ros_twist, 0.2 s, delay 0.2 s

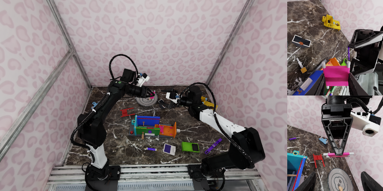R 348 -51 297, 35 93 -12, 82 -24 52, 71. L 366 13 298, 10 -86 -50, -58 -45 68, 40. Camera -140 64 874, 66 -1 -75, -2 -100 0

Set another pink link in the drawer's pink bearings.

right_twist: {linear: {x: 0.000, y: 0.000, z: 0.000}, angular: {x: 0.00, y: 0.00, z: 0.00}}
right_gripper: {position: 0.071}
left_twist: {linear: {x: 0.001, y: 0.000, z: -0.002}, angular: {x: 0.00, y: 0.00, z: 0.00}}
left_gripper: {position: 0.000}
